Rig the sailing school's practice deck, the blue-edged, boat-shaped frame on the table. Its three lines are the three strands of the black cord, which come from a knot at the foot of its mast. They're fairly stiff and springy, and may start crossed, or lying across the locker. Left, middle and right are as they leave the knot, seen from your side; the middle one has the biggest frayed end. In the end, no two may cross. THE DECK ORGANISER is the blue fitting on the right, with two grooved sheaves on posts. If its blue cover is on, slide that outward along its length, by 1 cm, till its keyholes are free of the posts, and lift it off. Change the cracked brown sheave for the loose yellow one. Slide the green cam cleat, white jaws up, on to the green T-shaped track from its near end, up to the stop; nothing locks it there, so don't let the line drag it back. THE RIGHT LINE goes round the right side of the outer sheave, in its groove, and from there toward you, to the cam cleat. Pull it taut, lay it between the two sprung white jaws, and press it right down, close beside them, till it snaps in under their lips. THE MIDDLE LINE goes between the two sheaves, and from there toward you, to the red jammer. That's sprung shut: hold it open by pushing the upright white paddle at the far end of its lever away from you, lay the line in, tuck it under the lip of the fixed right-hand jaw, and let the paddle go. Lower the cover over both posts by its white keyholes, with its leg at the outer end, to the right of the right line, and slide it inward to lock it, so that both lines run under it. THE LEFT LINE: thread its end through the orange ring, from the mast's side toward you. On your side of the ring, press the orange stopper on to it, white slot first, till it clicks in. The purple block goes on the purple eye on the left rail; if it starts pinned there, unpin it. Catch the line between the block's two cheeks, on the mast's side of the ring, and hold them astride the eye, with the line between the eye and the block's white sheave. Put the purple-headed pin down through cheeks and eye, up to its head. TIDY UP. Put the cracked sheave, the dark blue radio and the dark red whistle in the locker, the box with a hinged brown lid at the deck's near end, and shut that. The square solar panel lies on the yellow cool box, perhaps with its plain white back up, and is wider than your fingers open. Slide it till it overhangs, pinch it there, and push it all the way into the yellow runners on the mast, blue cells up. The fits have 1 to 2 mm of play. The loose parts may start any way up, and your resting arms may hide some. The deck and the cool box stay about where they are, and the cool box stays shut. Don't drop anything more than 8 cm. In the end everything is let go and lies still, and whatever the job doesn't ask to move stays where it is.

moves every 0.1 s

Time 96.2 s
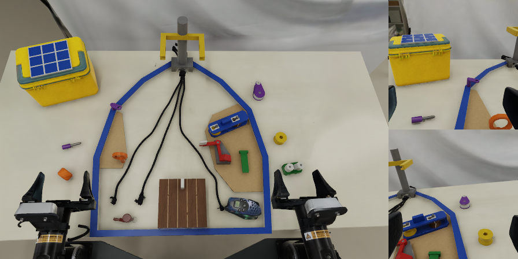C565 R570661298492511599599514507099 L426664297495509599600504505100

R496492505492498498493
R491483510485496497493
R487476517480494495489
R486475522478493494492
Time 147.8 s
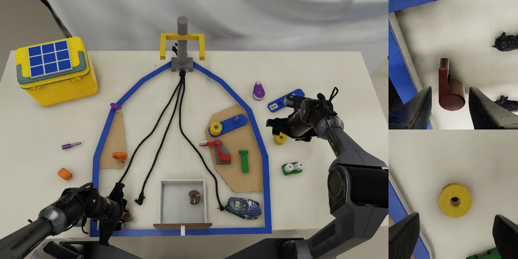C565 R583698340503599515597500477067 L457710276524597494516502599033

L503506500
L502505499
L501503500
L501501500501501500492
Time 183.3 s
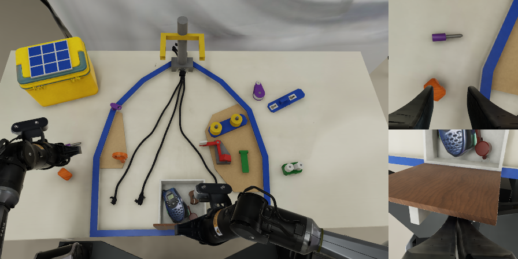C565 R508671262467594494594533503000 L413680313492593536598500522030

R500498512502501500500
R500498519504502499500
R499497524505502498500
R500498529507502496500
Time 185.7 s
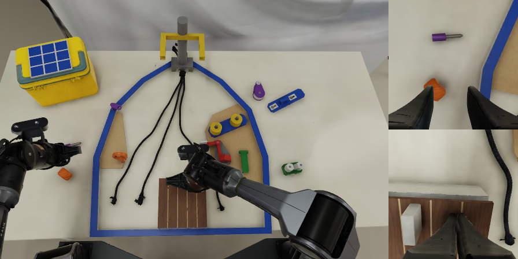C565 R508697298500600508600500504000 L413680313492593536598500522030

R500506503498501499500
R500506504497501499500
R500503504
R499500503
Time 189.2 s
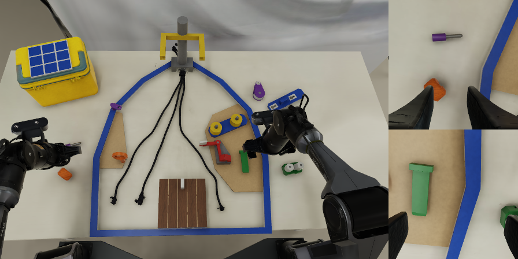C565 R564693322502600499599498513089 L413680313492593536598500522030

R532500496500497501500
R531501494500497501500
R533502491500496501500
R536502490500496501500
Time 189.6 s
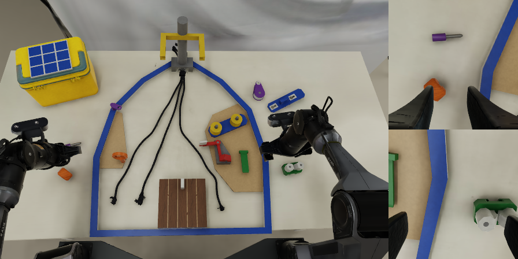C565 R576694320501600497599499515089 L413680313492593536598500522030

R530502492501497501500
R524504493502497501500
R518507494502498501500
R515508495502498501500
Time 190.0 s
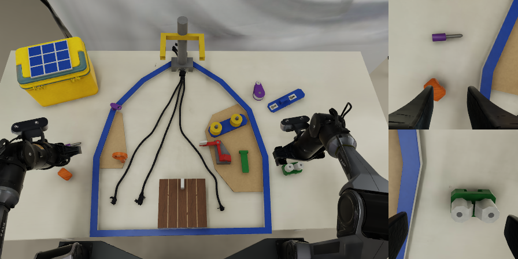C565 R584695318500600496599500517089 L413680313492593536598500522030

R512507496
R510506497
R508506497
R507506497
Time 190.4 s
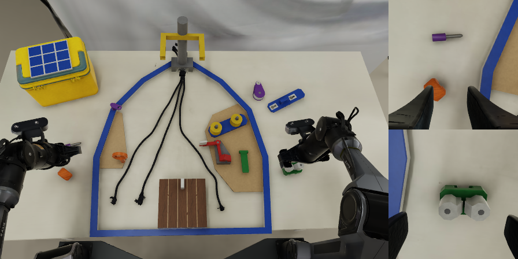C565 R587697316500600497598501517089 L413680313492593536598500522030

R507506497501498500500
R507506498
R506505498
R504505499
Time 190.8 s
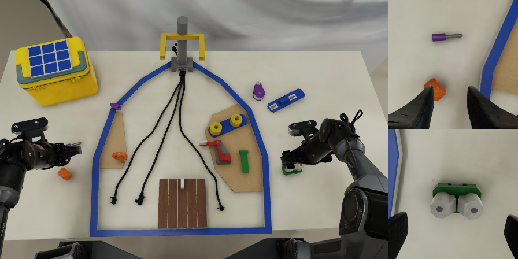C565 R590697316499600498598501518089 L413680313492593536598500522030

R502504499
R500504499
R500504499
R500504499
R500503500
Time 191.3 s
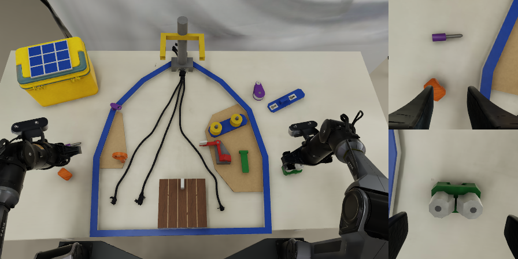C565 R590698316499600498598501519089 L413680313492593536598500522030

R500503500
hold
hold
hold
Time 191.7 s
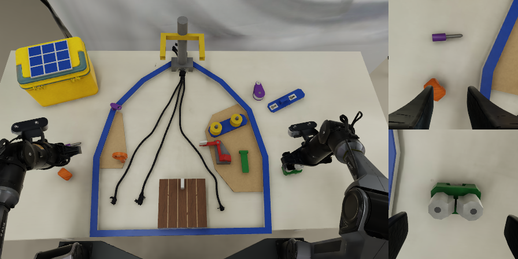C565 R590698316500600498598501519089 L413680313492593536598500522030

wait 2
R500511500
R500520500
R500522500
R499520500
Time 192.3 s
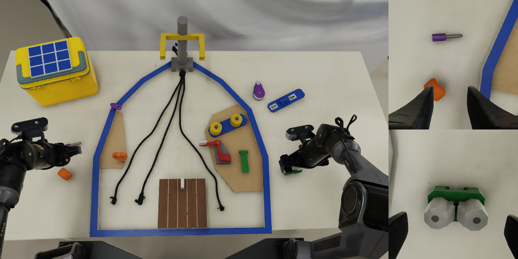C565 R590704315499600497598501519089 L413680313492593536598500522030

R499516501
R499514501
R499511501
R499510501
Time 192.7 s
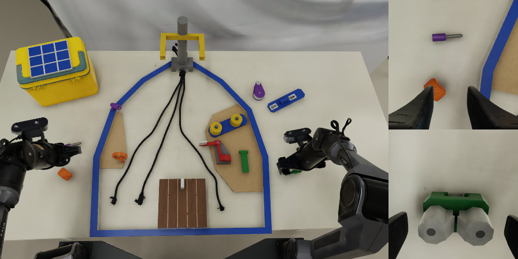C565 R590709315499600498598501519089 L413680313492593536598500522030

R498509501
R498508501
R498507501
R498507501
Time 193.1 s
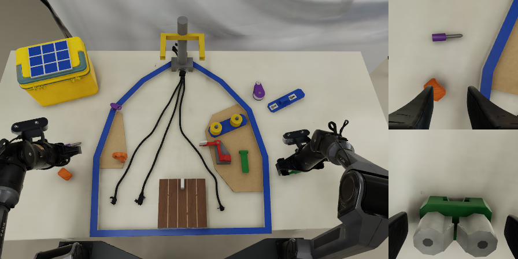C565 R590711315500600498598501519089 L413680313492593536598500522030

R498504501
R498502501
R498501501500499500492
R498500500500499501492
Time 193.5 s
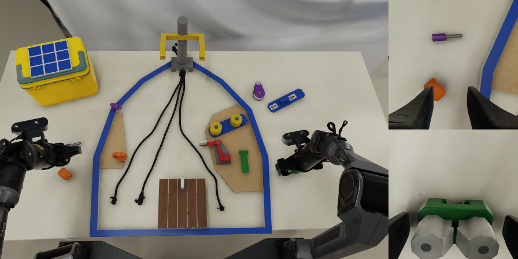C565 R590712315500600498598501519086 L413680313492593536598500522030

R498500500500499500485
R498500500500499500485
R499500500500500500485
R499500500500500500485
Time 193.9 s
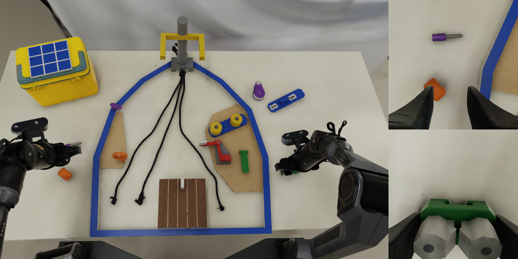C565 R590712315499600498598501520063 L413680313492593536598500522030

R500500500500500500485
R500500500500500500485
R500500500500500500492
R500500500500500500492
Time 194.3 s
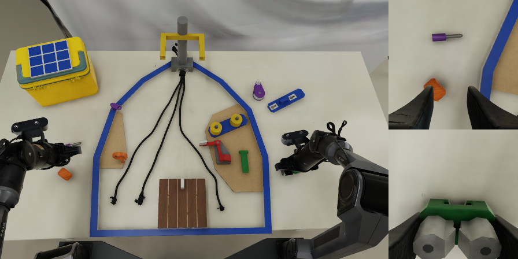C565 R590712315499600498598501520060 L413680313492593536598500522030

R500500500500500500492
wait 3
R489485501500501500490
R478470502500503500490
R466468500501504500490
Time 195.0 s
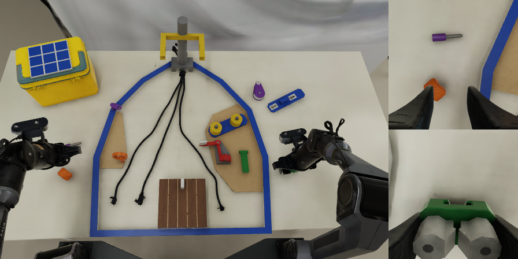C565 R586708315500600498598501519060 L413680313492593536598500522030

R460473499500506500490
R459481497500506500490
R459485494500507500490
R459486493501507500490
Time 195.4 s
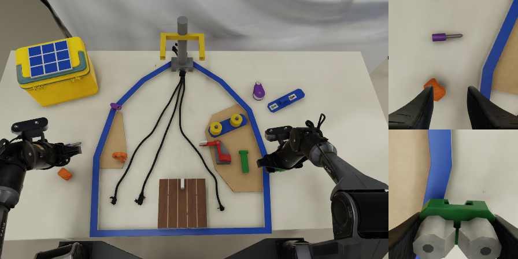C565 R574704314500600498599500515060 L413680313492593536598500522030

R460488490500507500490
R460492485499507501490
R462494482499507501490
R466495482499506500490
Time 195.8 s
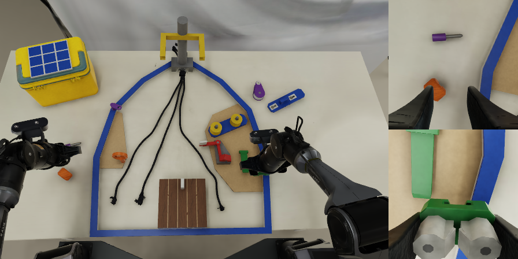C565 R559701310500600499600500508060 L413680313492593536598500522030

R475496486499505500490
R484502489499504500490
R491508491499503500490
R493510493
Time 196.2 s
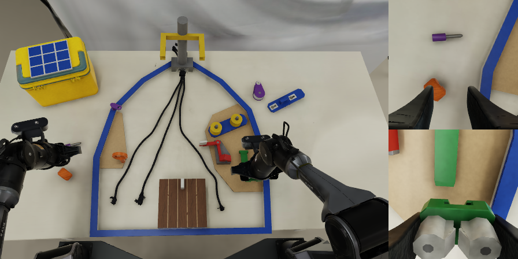C565 R554703306501600497600499505060 L413680313492593536598500522030

R494510496
R494509498
R495509499501502500490
R496508499
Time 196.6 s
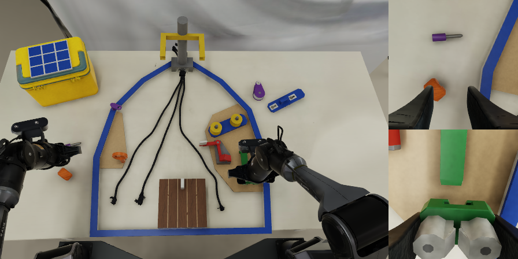C565 R552705305501600498600499505060 L413680313492593536598500522030

R496508499
R496508499
R498505499
R499503500
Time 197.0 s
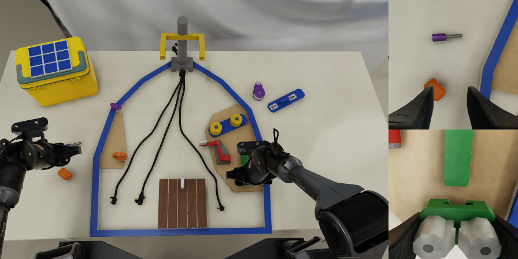C565 R551708304501600498600499504060 L413680313492593536598500522030

hold
hold
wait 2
R499502502499501500508
R499505504
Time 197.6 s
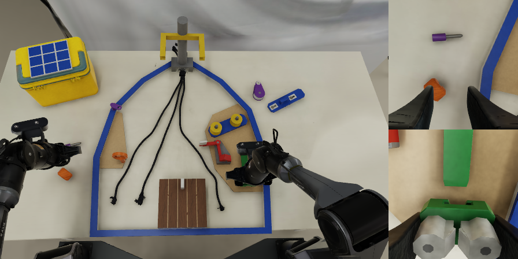C565 R551709304501600497600499503060 L413680313492593536598500522030

R498506506499500500500
R497505509
R497502508
R498500507
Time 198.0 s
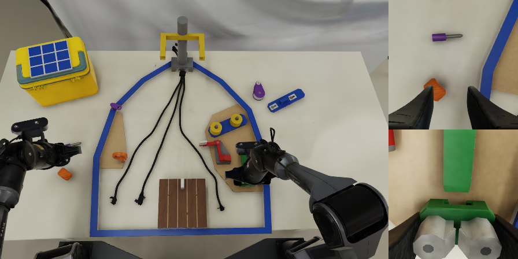C565 R551711304502600496600499503060 L413680313492593536598500522030

R498499509
R499499512
R499499514
R500499513
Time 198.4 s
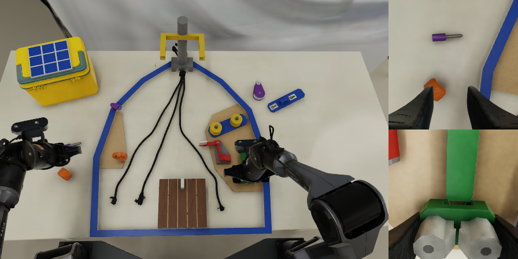C565 R550711307501600497600499503060 L413680313492593536598500522030

R501499513
R501499512
R501498510
R500498508
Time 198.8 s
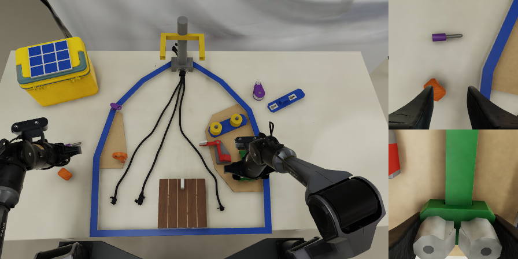C565 R550711309501600496600499502060 L413680313492593536598500522030

R500499506
R500499505
R500498505
R500498505
